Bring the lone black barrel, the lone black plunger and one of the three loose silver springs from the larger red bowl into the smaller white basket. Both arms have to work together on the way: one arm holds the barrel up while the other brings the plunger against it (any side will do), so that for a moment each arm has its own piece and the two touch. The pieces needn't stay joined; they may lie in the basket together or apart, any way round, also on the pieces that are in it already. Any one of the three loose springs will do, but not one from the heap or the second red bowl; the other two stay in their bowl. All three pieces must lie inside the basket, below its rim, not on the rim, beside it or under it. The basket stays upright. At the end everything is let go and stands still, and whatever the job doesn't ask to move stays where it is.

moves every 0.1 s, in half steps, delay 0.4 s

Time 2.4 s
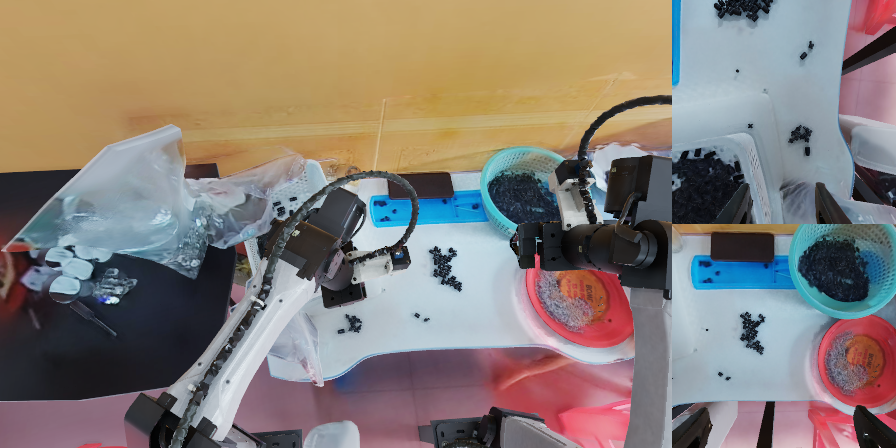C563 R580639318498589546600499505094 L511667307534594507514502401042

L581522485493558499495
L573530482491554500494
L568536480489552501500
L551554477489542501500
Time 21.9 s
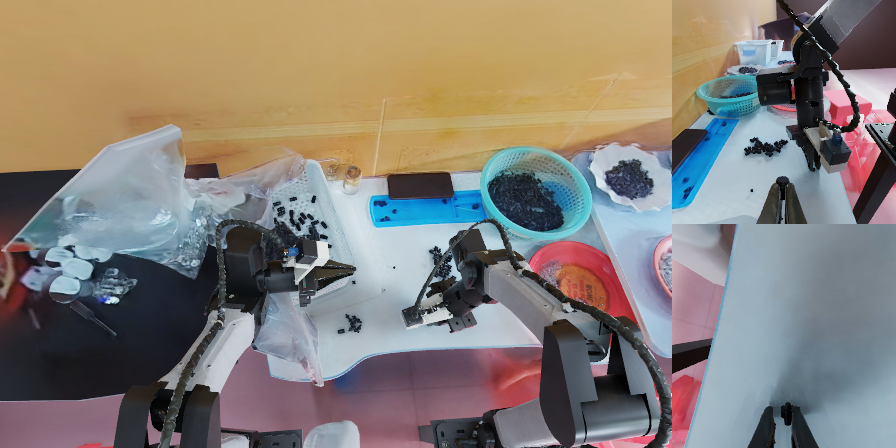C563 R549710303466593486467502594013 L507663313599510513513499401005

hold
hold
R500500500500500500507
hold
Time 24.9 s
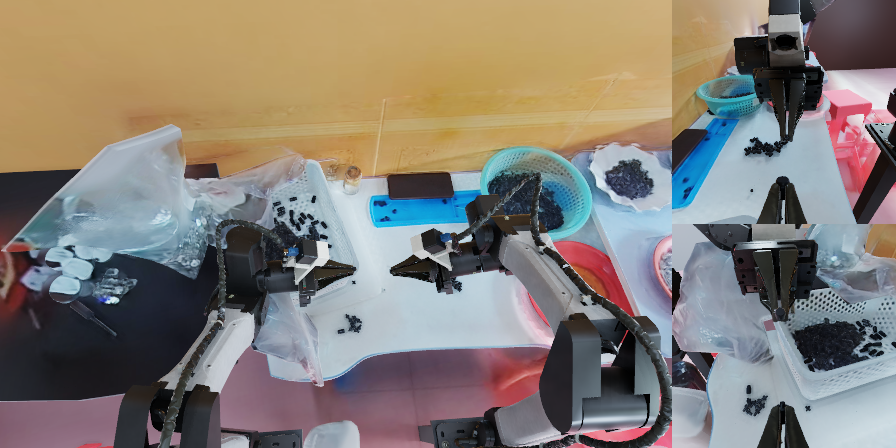C563 R524669316404528492493506600005 L507663313599510513513499401005

R475462507512496516500
R480462505517496512500
R483462501518494511500
R483466497519494509500
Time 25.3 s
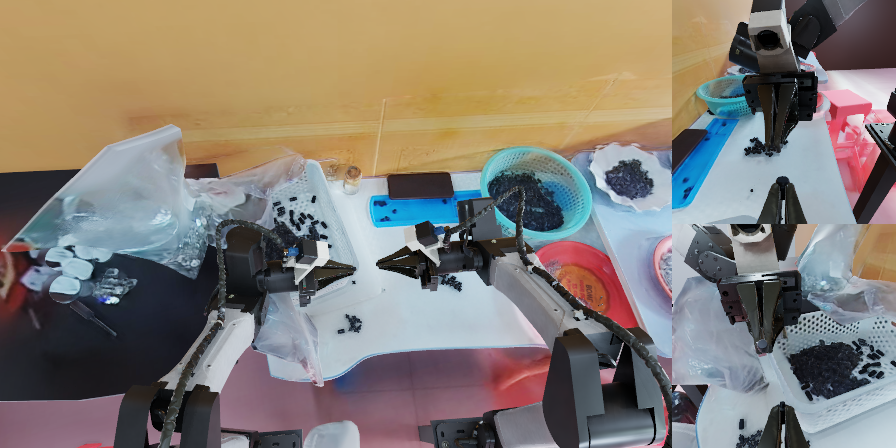C563 R519667318402516494496509599005 L507663313599510513513499401005

R483472492517492508500
R488474492518494505500
R492474497518496505500
R497474499516498506500
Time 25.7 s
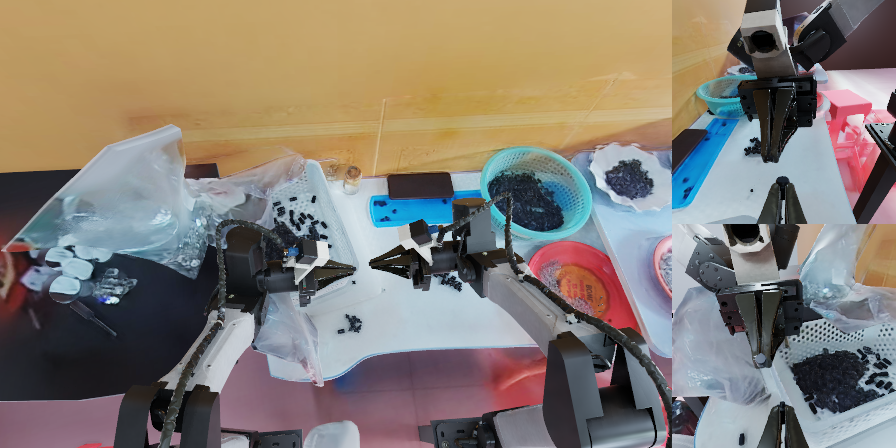C563 R515666318401512493494510599005 L507663313599510513513499401005

R498474501516498506500
R498476501516498506500
R498476501518498505500
R500476500518498505500
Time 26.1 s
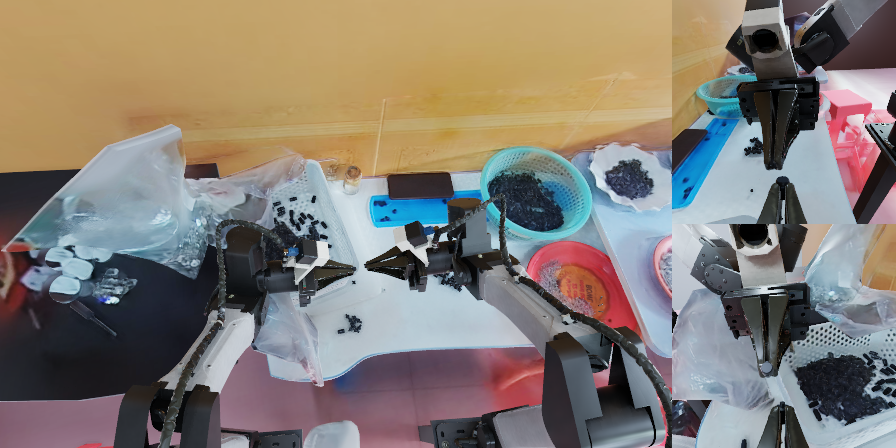C563 R514666317401512491492510599005 L507663313599510513513499401005

R499476498517498503500
R499476498515498504500
R497476499515498504500
R498474501518498505500
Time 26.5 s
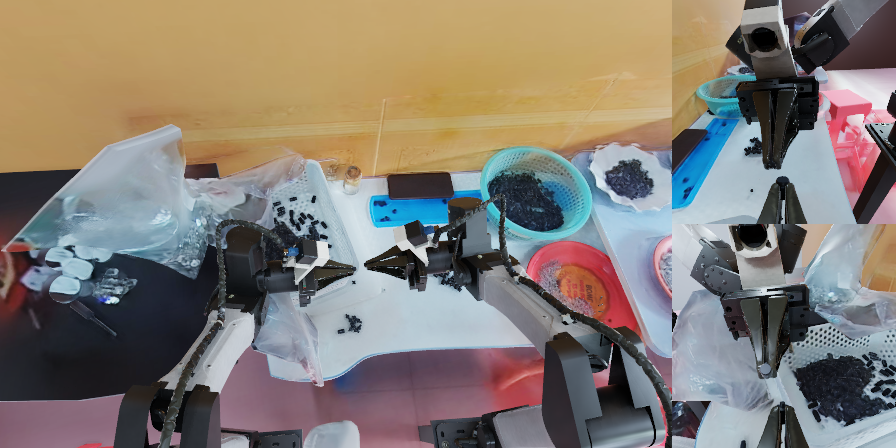C563 R514665317401511491492510599005 L507663313599510513513499401005

R498474501518498505500
R498476501518498505500
R498474501518498505500
R498476501518498505500
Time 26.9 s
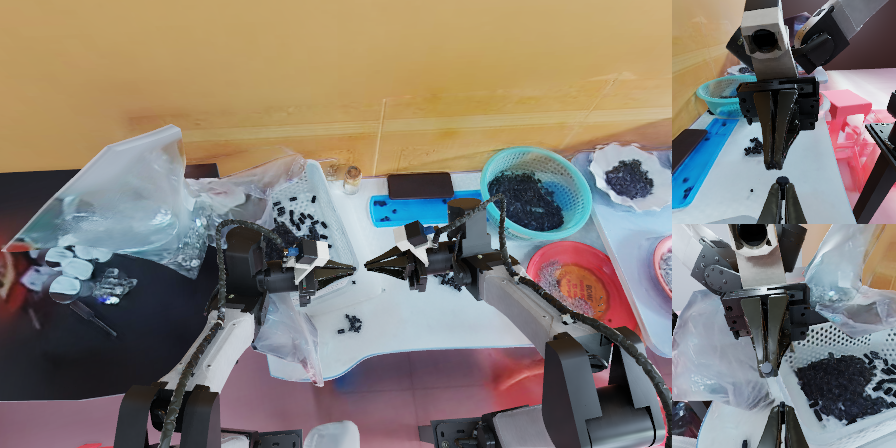C563 R514666317401511490492511599005 L507663313599510513513499401005

R498476501518498505500
R498474501518498505500
R498476501518498505500
R498476501518498505500
R498476501518498505500
R498476501518498505500
R498476501518498505500
R500478500515498504500
R499482498512498503500
R500490500507500501500
R499494503
R499494503
R499496503
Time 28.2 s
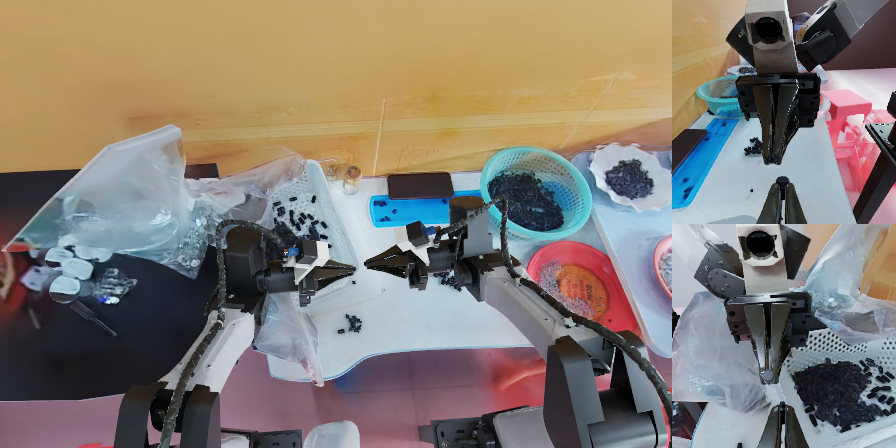C563 R514664317401510490491506599005 L507663313599510513513499401005

hold
hold
R497498499
R495498498503498501500
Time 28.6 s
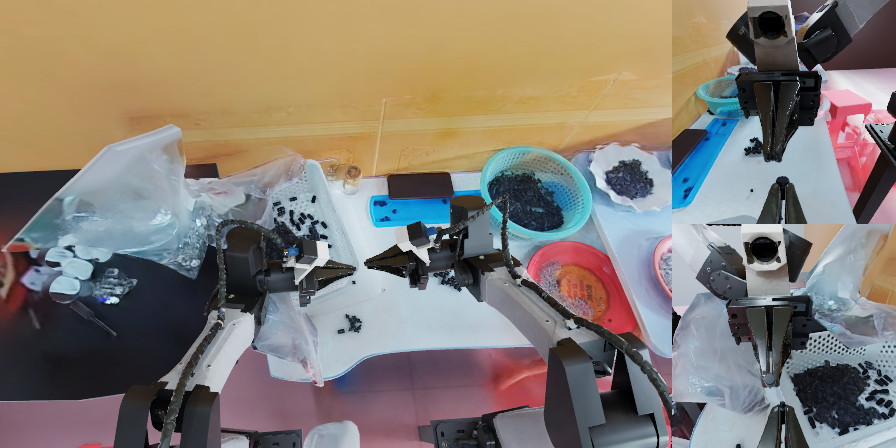C563 R514663317401510490491504599005 L507663313599510513513499401005

R494498496
R493500494
R493502494497498499500
R493502494
R493500494499498498500
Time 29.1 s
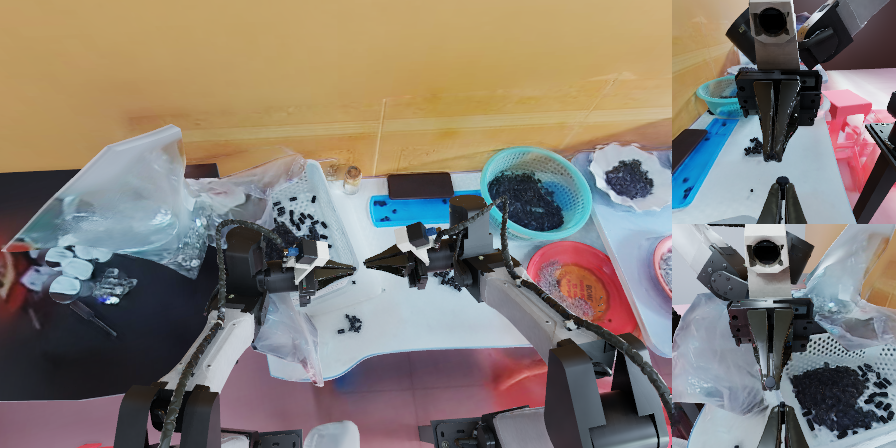C563 R513662317401510490490502599005 L507663313599510513513499401005

R493500494499498498500
R493500494499498498500
R494500496500498500500
R495500498
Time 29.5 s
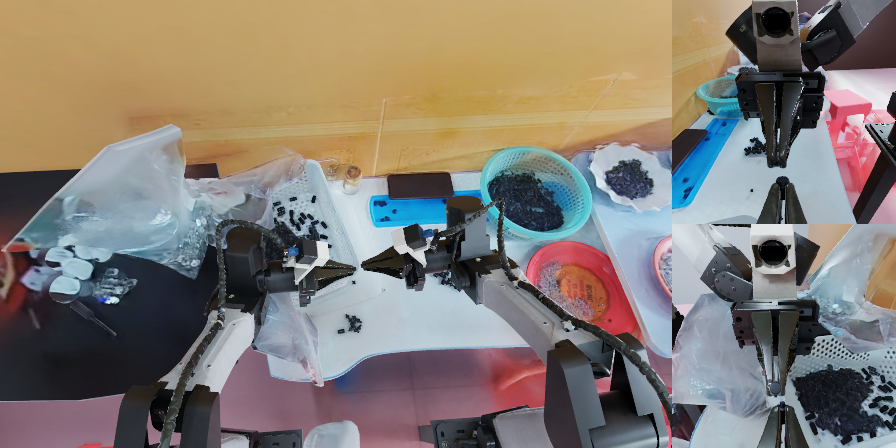C563 R512663316401510488488502599005 L507663313599510513513499401005

R497500497502498499500
R497500497
R497500497
R495498498
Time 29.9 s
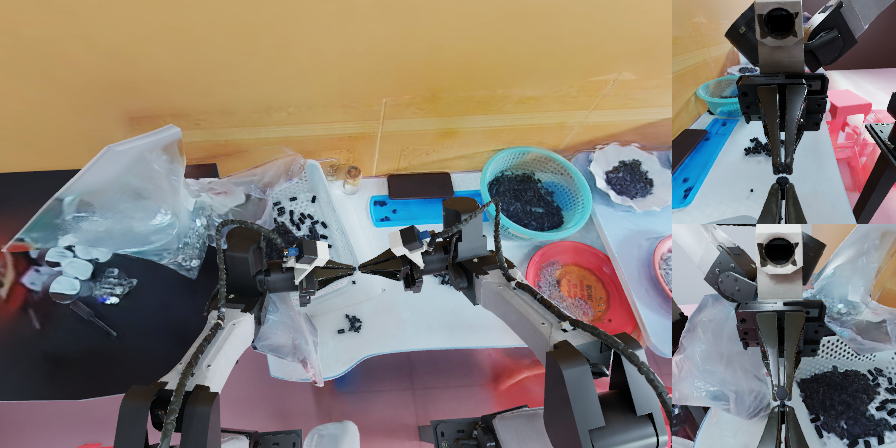C563 R511663315401510487487503599005 L507663313599510513513499401005

R495498498500498500500
R495498498
R495500498
R495500498
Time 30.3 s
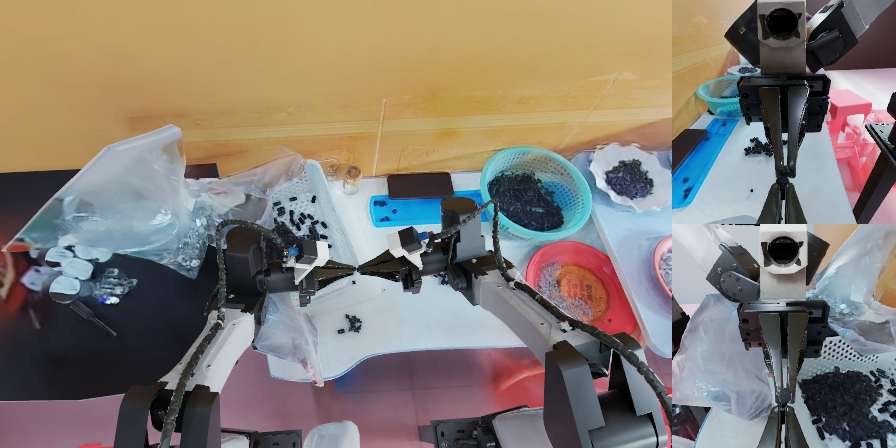C563 R510663314401510486486503599005 L507663313599510513513499401005

R495500498
R497500497
hold
hold
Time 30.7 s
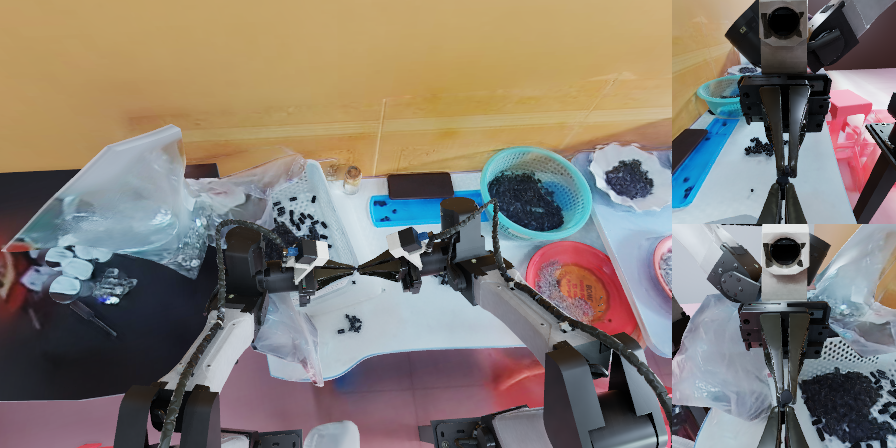C563 R510663314402510486486502599005 L507663313599510513514499401005

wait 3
R496500500
R494500501
R495500503
R495500504
R494502505
R494502505
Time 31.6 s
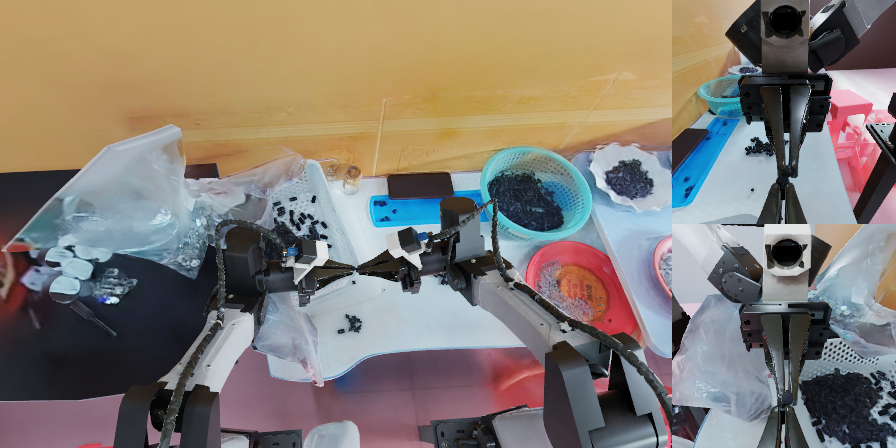C563 R510663314402510485485502599005 L507663314599510514514499401005

R492502506
R491502504
R491504504
R500500500
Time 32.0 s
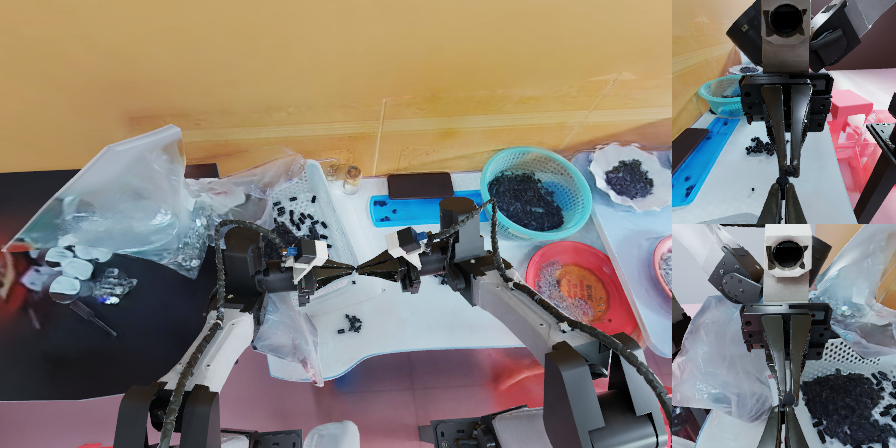C563 R509662314402509485485503599005 L507663314598510514514499401005

R500500500
hold
hold
hold
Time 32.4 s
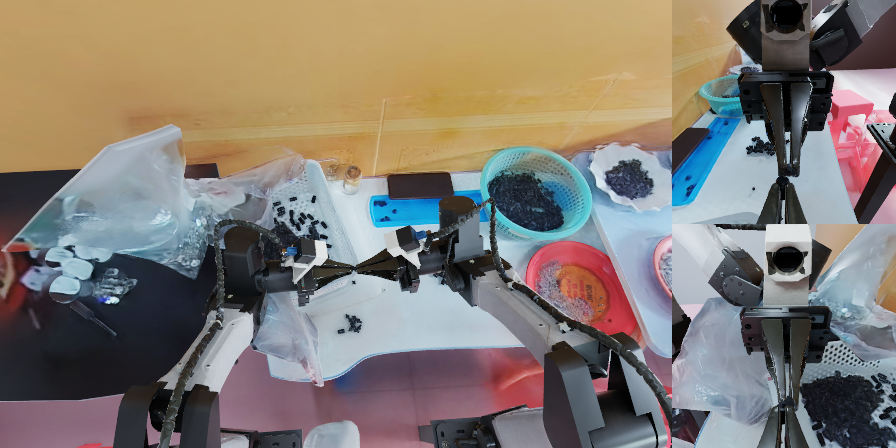C563 R509662314402509485485502599005 L506663314598510514514499401005

R503502507
R508504512
R508504512
R509508516501504502500
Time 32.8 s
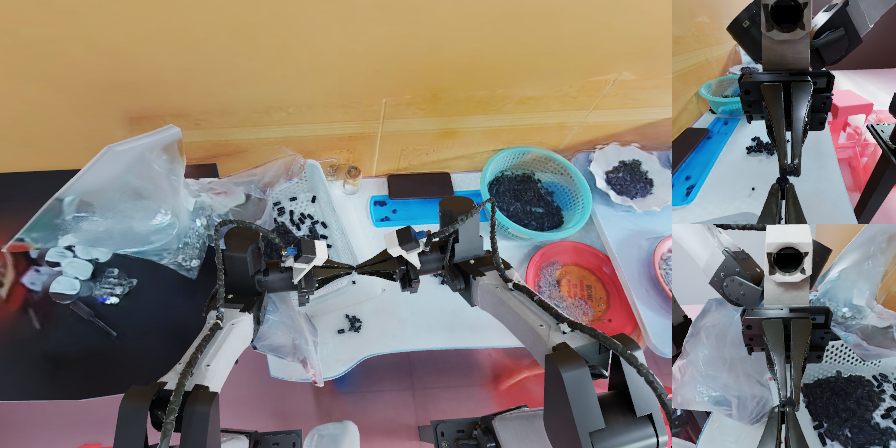C563 R509662314402509485485503599005 L507663314598510514514499401005

R512512521
R512514521
R510516517
R510514517
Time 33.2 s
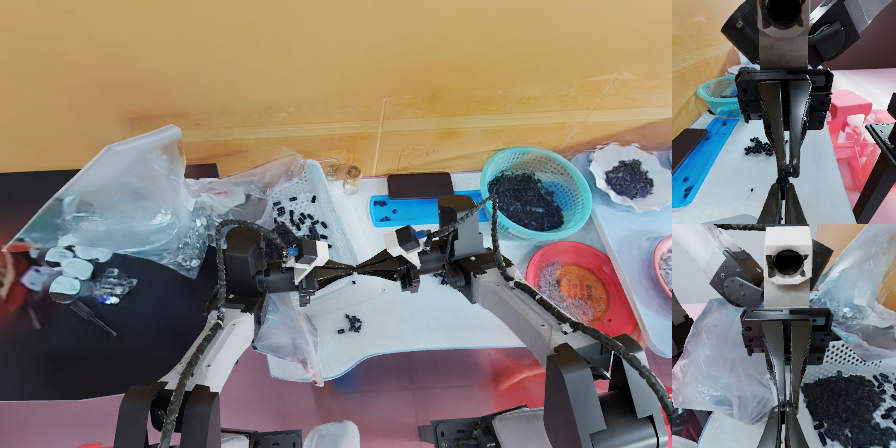C563 R509661314402510484484503599005 L507663313599510513514499401005

R510514517
R509514516
R509514516
R509514516
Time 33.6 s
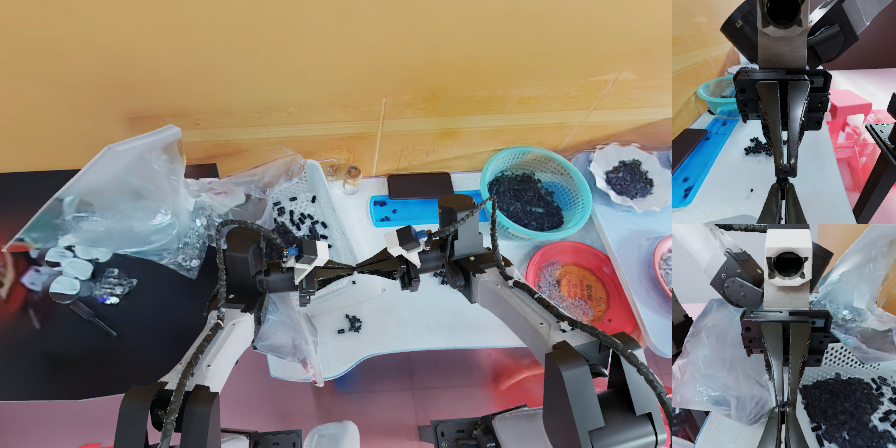C563 R509661314402509484484501599005 L507663313599510513514499401005

R509514516
R509514516
R509514516
R509514516497506499500
R509514516497506499500
R509512514
R507512510
R507514510
R507514510
R507514510
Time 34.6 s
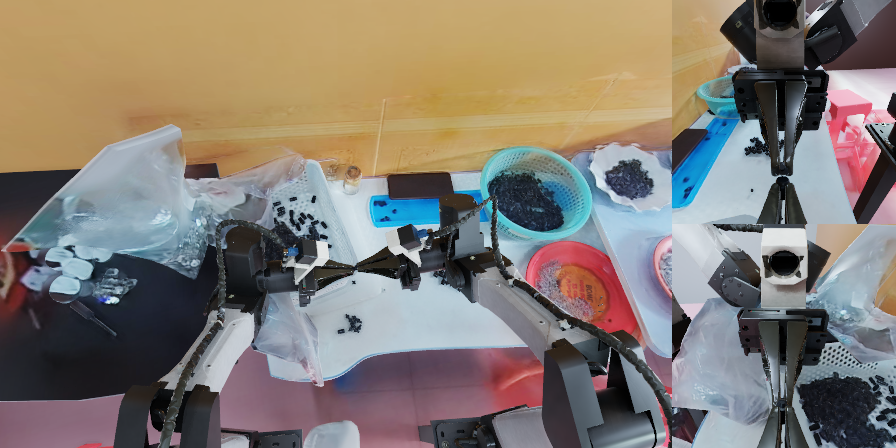C563 R509661315402509484484501599005 L507663313599510513514499401005

R507514510
R507514510
R507514510
R507514510
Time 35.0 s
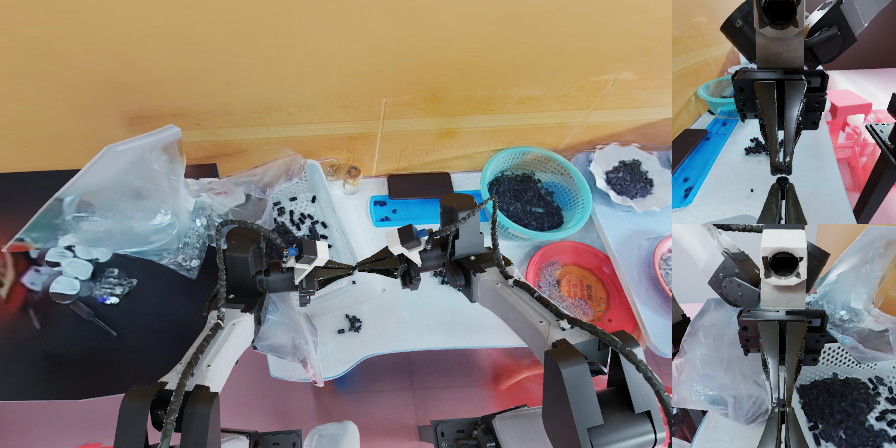C563 R509661315402509484484500599005 L507663313599510513514499401005

R506512508
R503508505
hold
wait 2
R500502500
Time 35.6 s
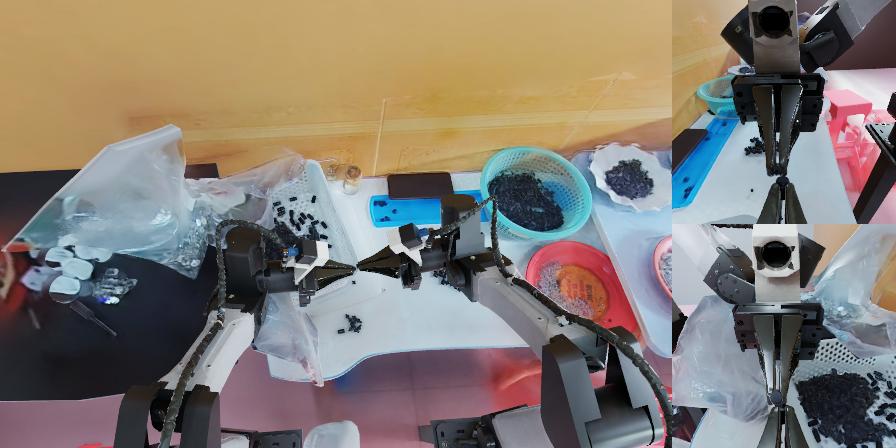C563 R510662316401509485486502599005 L507663313599510513514499401005

R501504497
R501502497
R498500496
hold
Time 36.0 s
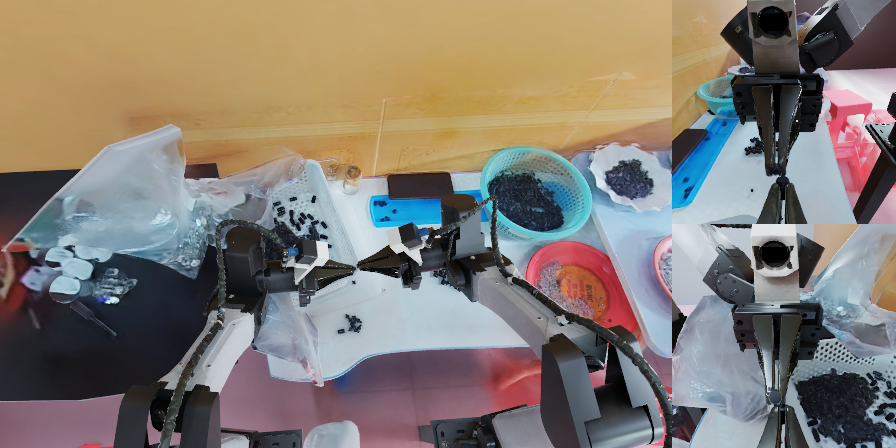C563 R510663316401509486486502599005 L507663313599510513514499401005

R497498497
R497496497504498498500
R494496496
R494494496
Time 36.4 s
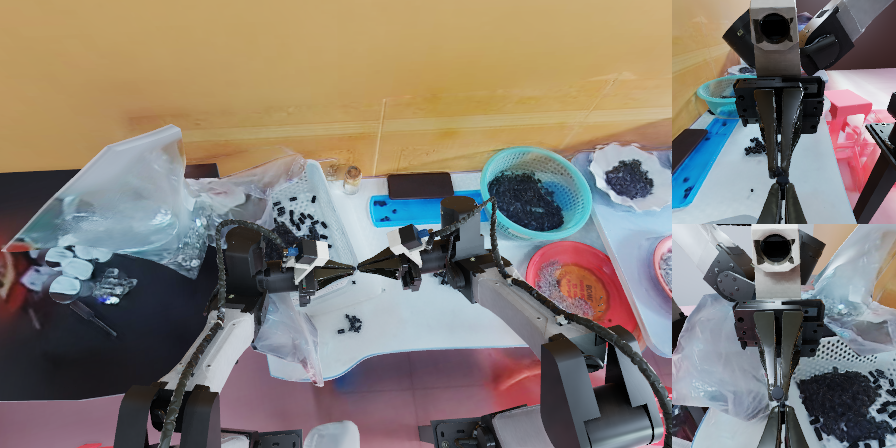C563 R510663315401509486486503599005 L507663313599510513514499401005

R493492499
R494490501
R493490499
R493490499
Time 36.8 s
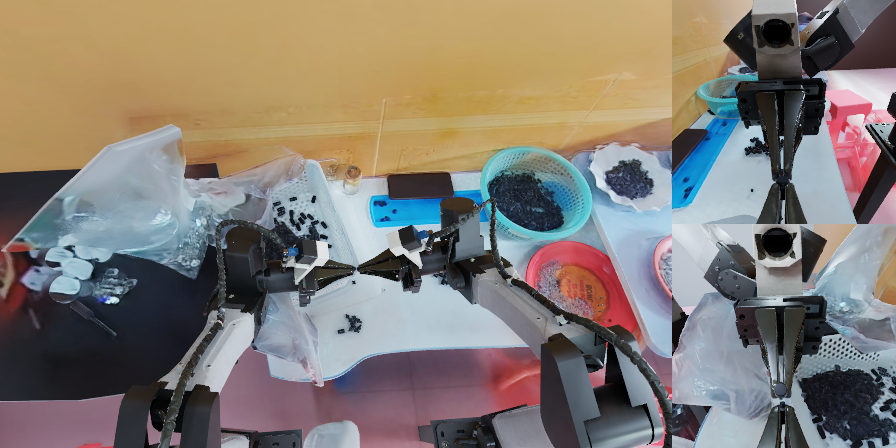C563 R510664315401509485486505599005 L507663313599510513514499401005

R493490499505498502500
R493490499505498502500
R492492497
R494494496
R493496494
R493496494
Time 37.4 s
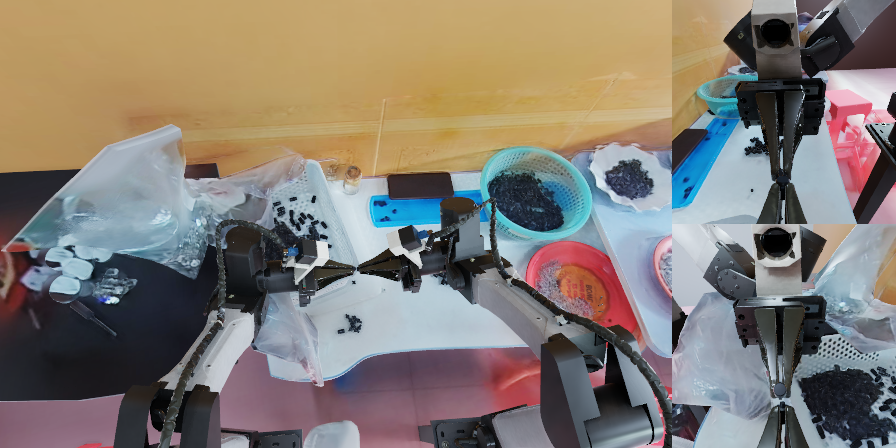C563 R510664315401509486486504599005 L507663313599510513514499401005

R495496494
R495496494
R495496494
R495496494
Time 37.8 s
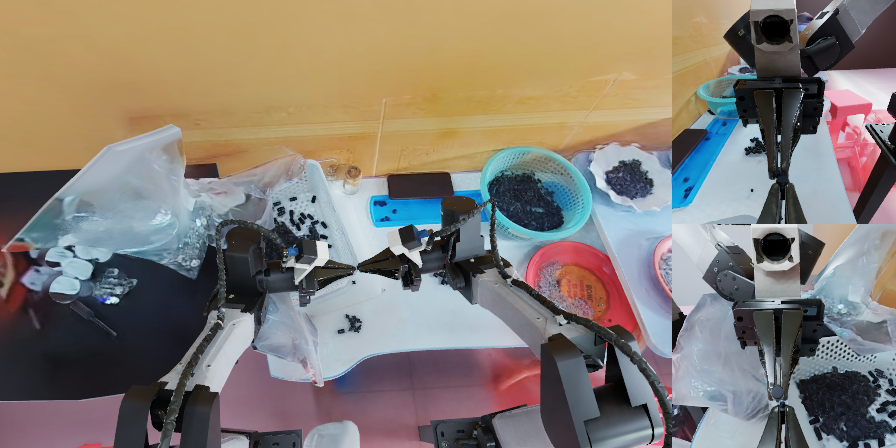C563 R510664316401509486486503599005 L507663313599510513514499401005

R495496494
R495496494
R495496494
R495496494
R495496494
R495496494
R495496494
R495496494
R495496494
R495496494
R495496494
R495496494
R495496494
R495496494
R495496494
R492496493
R492496493
R491496491502496499500
R493496494
R493494494
R492490497
R492490497506496499500
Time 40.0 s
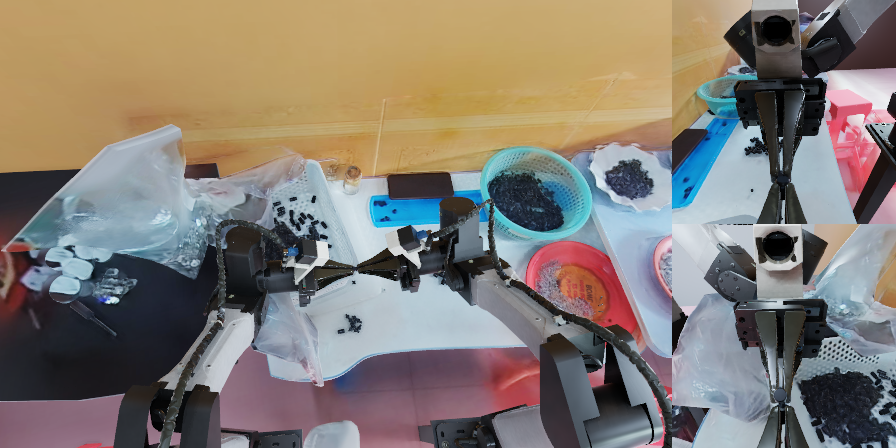C563 R510664315401509485485504599005 L507663313599510513514499401005

R492490497507498501500
R492488497507498501500
R493488499507498501500
R492488497505498502500
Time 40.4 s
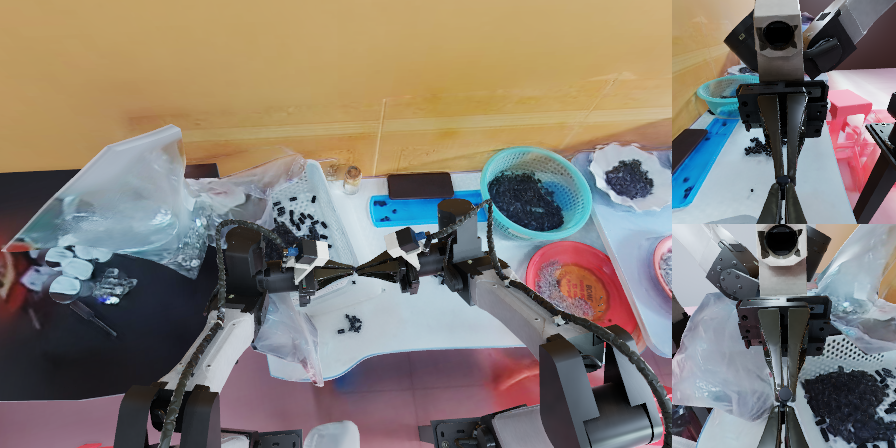C563 R509664314402509484485505599005 L507663313599510513513499401005

R492490497505498502500
R493488499505498502500
R493488499507496501500
R494488496507496501500
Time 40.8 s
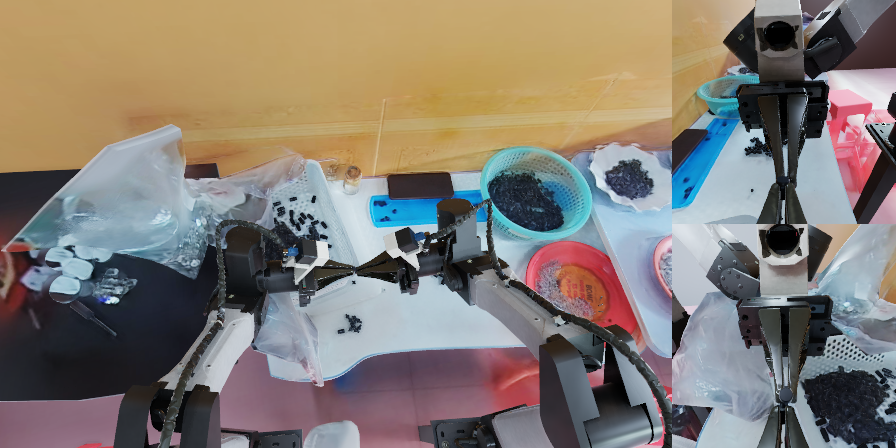C563 R509664314402509484484505599005 L507663313599510513513499401005

R495488498507498501500
R493488499505498502500
R493488499505498502500
R493488499505498502500
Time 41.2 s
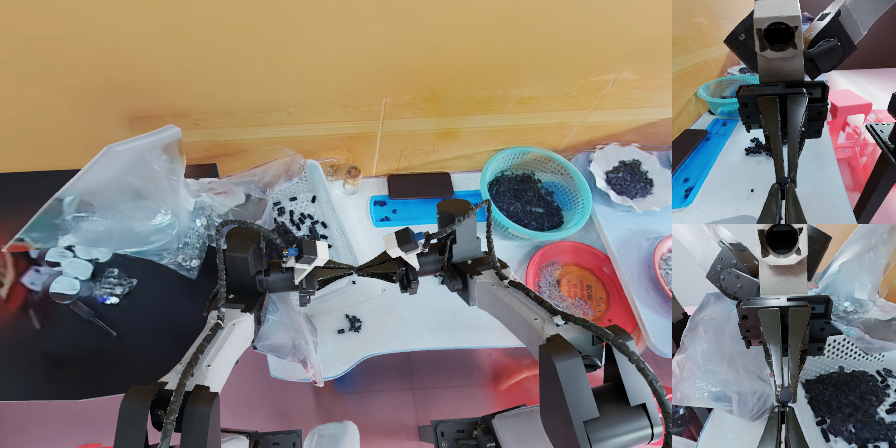C563 R509664314402509484484505599005 L507663313599510513513499401005

R500500500500500500500
hold
hold
hold
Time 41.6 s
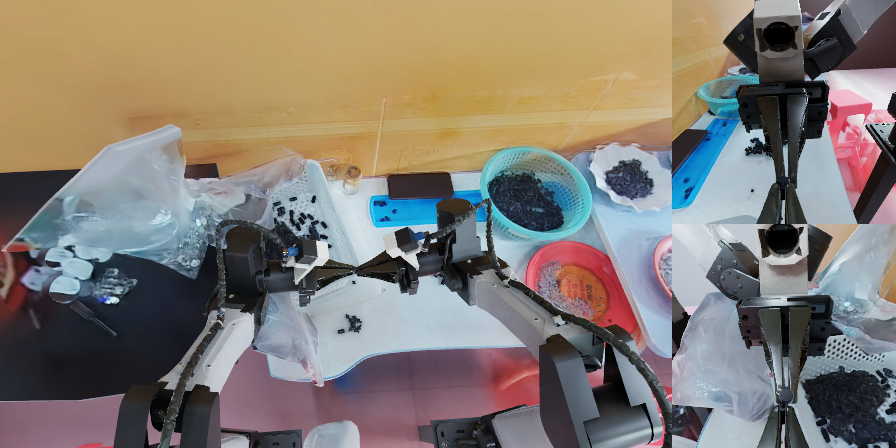C563 R509664314402509484484505599005 L507663313599510513513499401005

R507500501 L474500496498498501500
R516500501 L448496493
R519500507498504496500 L426490488496492506500
R517494514497508495500 L418484480495488509500
R502494519495516489500 L425490466489482514500
R489496525493524481500 L431498455480476518500
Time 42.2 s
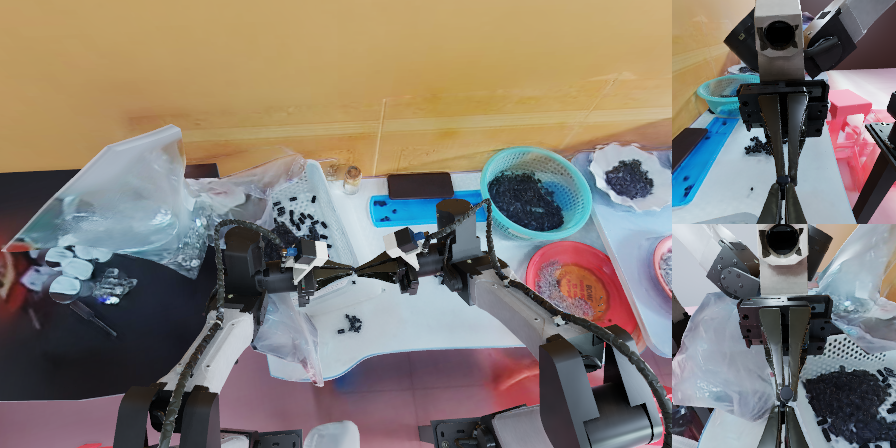C563 R509665314402509484484506599005 L505663313598511514515498401005

R475494531493532475500 L439504453475470522500
R466490536493538470500 L440500461475466527500
R458492539490542469500 L437500469476462529500
R461494544489546467500 L435500475474460530500
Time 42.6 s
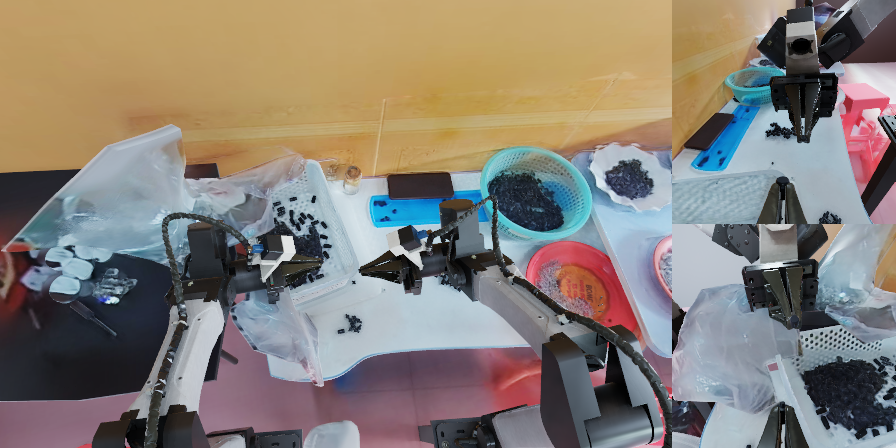C563 R511666315402513488489510599005 L491660314595516525525499403005

R462492552489550467500 L433504478472458530500
R464484556491550467500 L433502478471458529500
R466482555491552467500 L431504479471458529500
R469484552491552467500 L430504477470456527500
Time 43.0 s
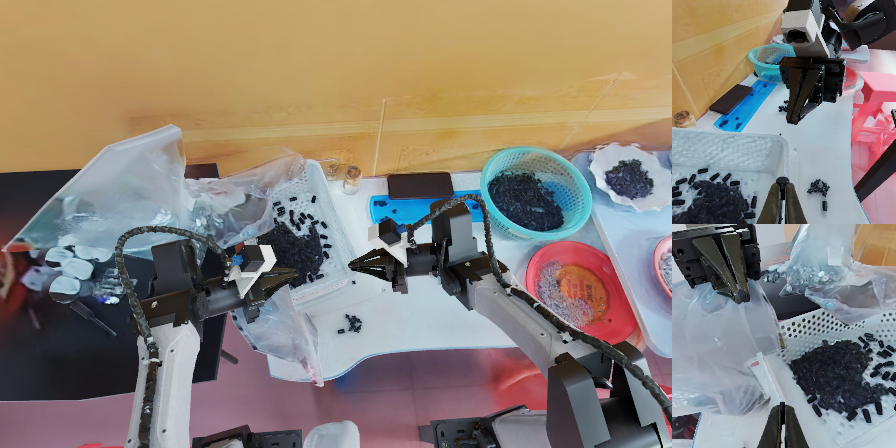C563 R506668318404527501506517598005 L481657309586530540543496410005

R471490551489552467500 L433504478470456527500
R473496552489552466500 L435502477472458526500
R474504554486554465500 L441502481475462522500
R477510550485554463500 L445504481478466519500
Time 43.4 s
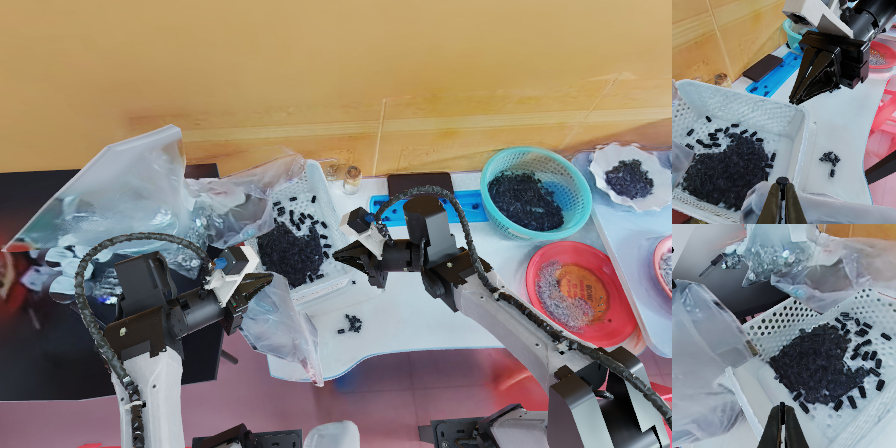C563 R498668324412543517528520594005 L471655306570546554562497422005

R480510547485554463500 L463508486482476513500
R481508544486552465500 L478508490487486506500
R482506543486552465500 L489506494492492502500
R483506541486552465500 L492504497494494501500
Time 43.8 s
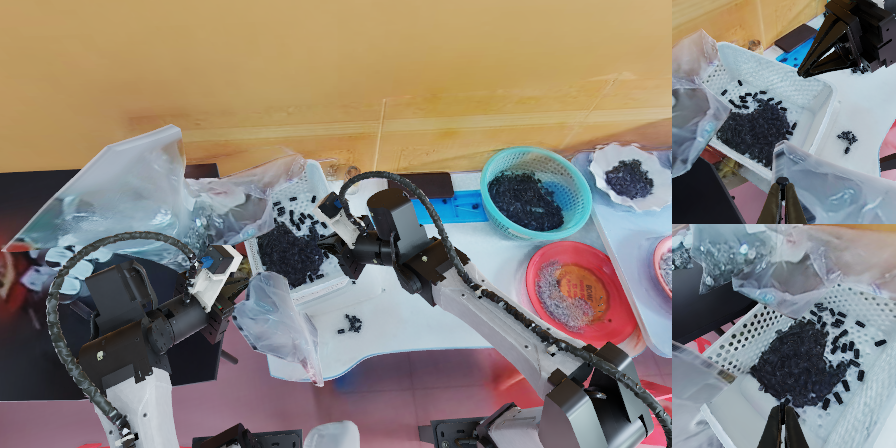C563 R491667329425558531549518585005 L462653304552560561577500436005

R484506538486552465500 L495502498496496502500
R487510534485552463500 L496500500
R495528528487546466500
R503548521489542467500
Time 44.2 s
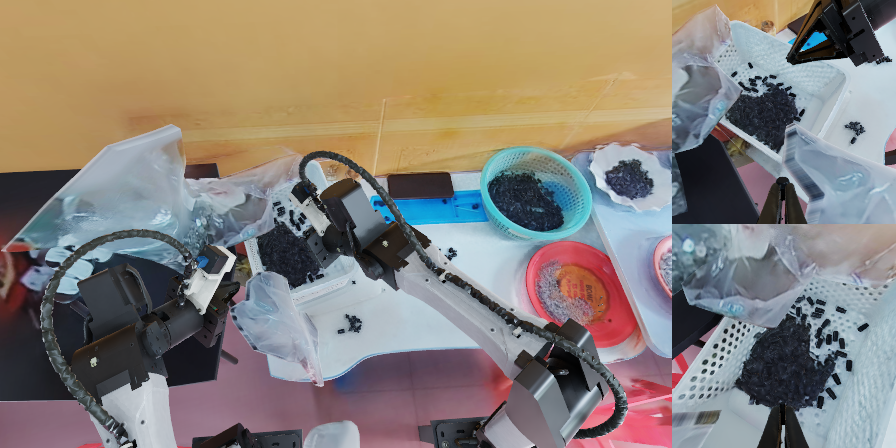C563 R484668335443572540568514572005 L459654302545565561581500441005

R516572510493532475500
R515582509496522482500
R512572508499516489500
R505570511505510496500
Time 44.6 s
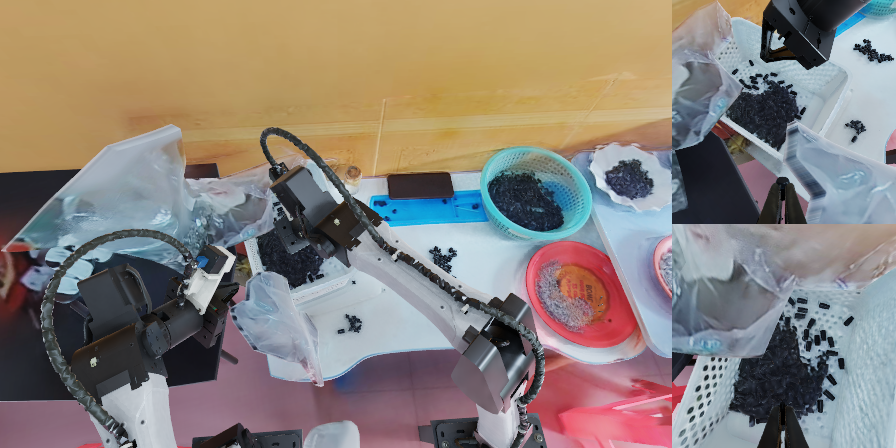C563 R477670341463582544583508555005 L459654302545565561581500441005

R496566515508508498500
R493560514510506502500
R489542518511504504500
R486530517511504504500
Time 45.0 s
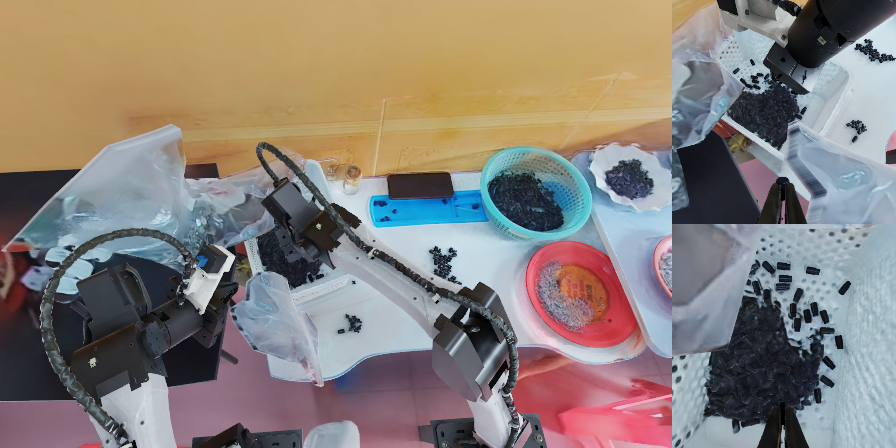C563 R480684340476588542588502547005 L458654302544566561581500442005

R484522518511502504500
R488522517511502504500
R492522512510502502500
R494520511507502501500
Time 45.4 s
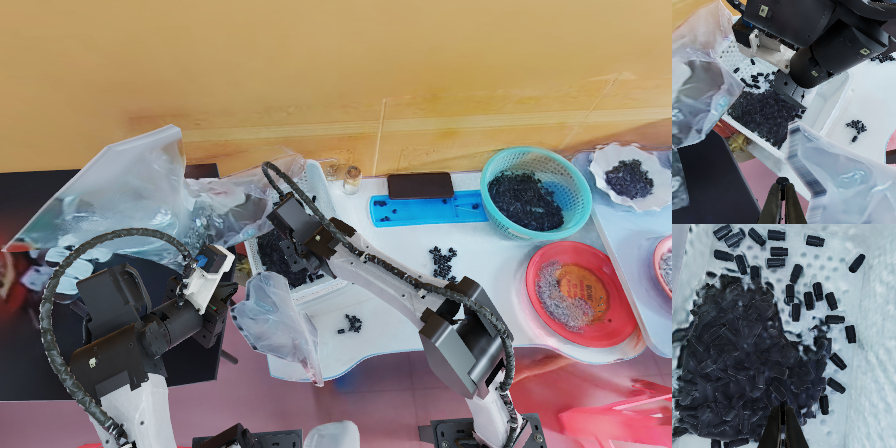C563 R481694340478588541589501546005 L458654302544566561582499442005

R492514512507502501500
R492514512507502501500
R495516509506502499500
R495518509506502499500
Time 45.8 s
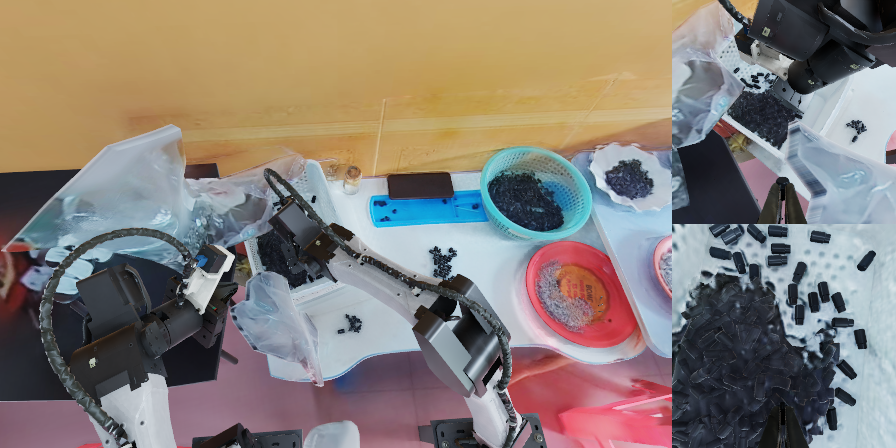C563 R480698341477587542589501546005 L458654302544566561582500442005

R495512509506502499518
R495506509506502499518
R495502509506502499511
R497500508506502499500
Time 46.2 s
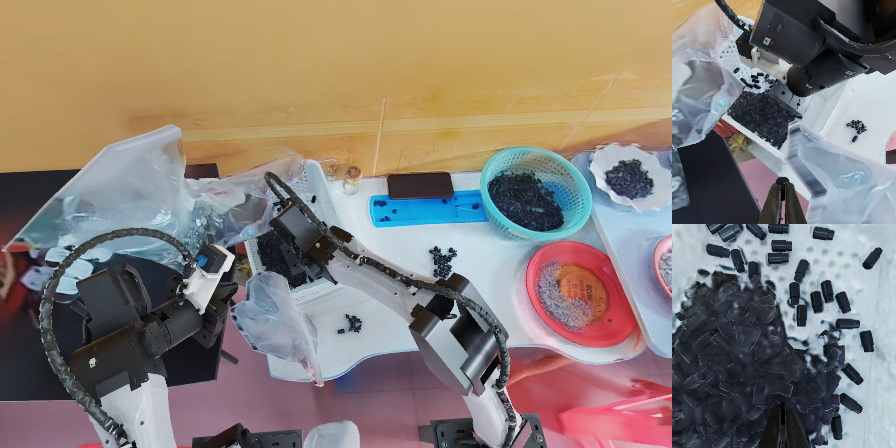C563 R480700341476587543589502546005 L458654302544566561582500442005

R497502508506502499500
R497502508506502499500
R497500508506502499500
R497500508505502497500
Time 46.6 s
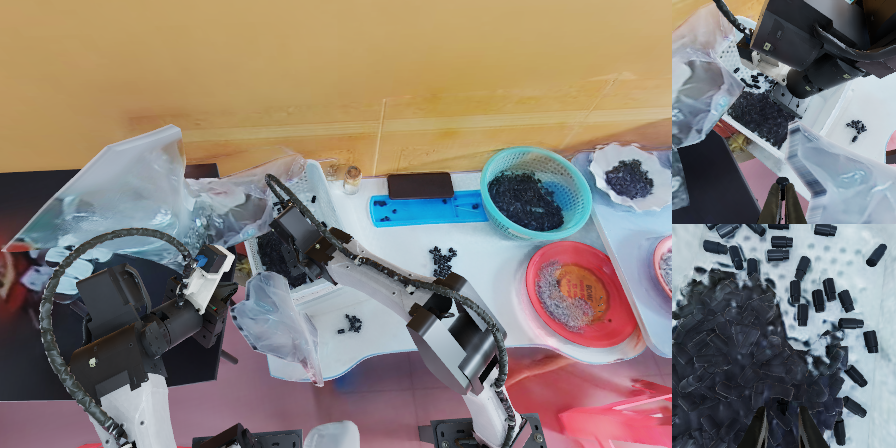C563 R480702341476587543589502546022 L458654302544566561582499442005

R497500508505502497500
R499500507505502497500
R497500508505502497500
R497500508505502497500
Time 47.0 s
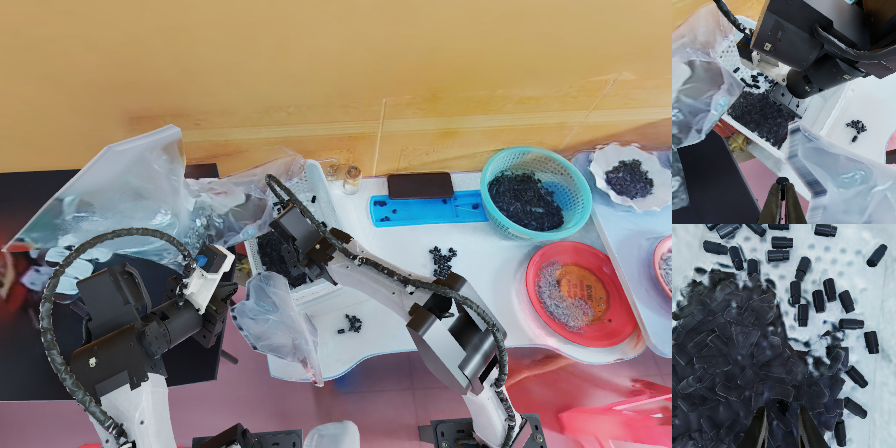C563 R480702341476587543589502546022 L458654302544566561582499442005

R497498508505502497500
R497498508506502499500
R497498508506502499500
R497498508506502499500
R497498508505502497500
R499498507505502497500
R498498505505502497500
R496498506
R496498506
R496498506
R496498506
R496500506
R495498504
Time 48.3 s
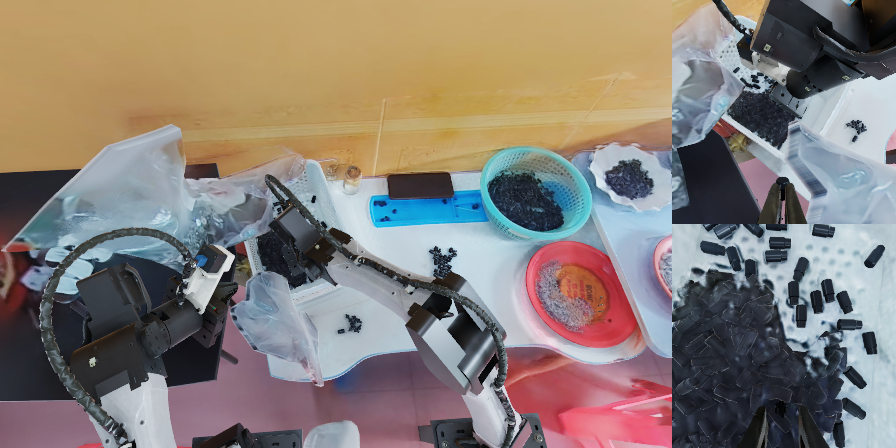C563 R480702341477587544589501545022 L458654302544566561582499442005

R495494504
R495492504
R496492506
R495492504
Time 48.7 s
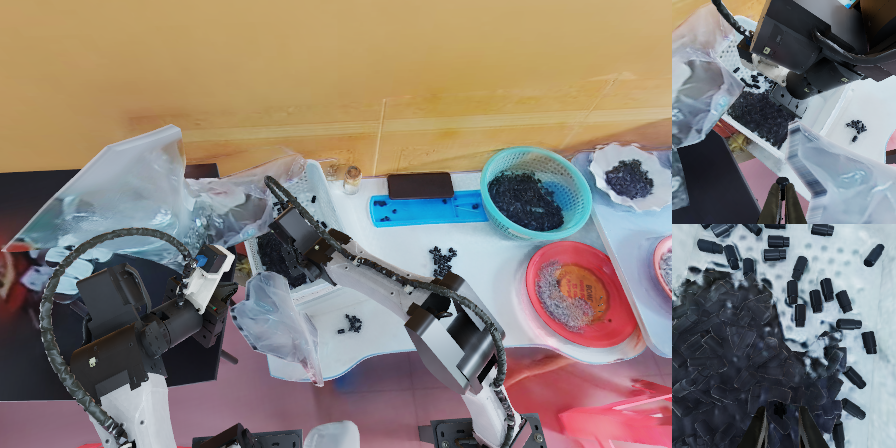C563 R480702341478587544589500545022 L458654302544566561582499442005

R496492506
R495492504
R497464503
R499436503
R502408499503504503500
R505386497503508503500
R512378492503510503500
R519368489505516502500
R526366486505522502500
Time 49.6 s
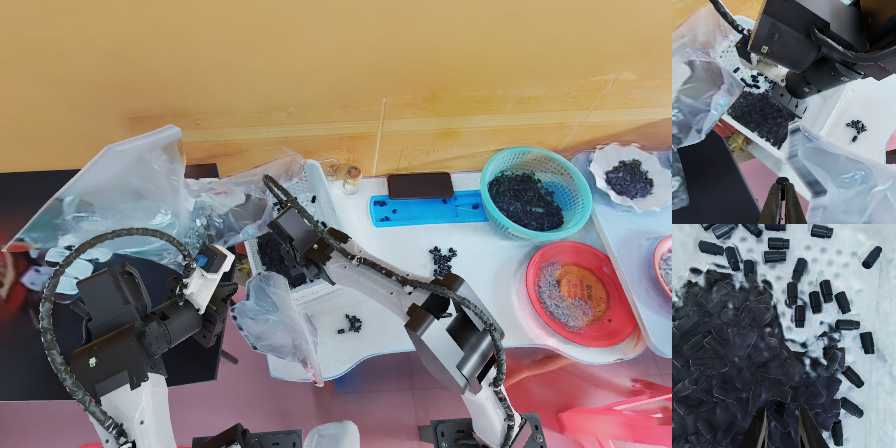C563 R479701342478587544589499545022 L458654302544566561582499442005

R532368483504526500500
R530400484502520499500
R553412480504528498500
R572420476503536497500
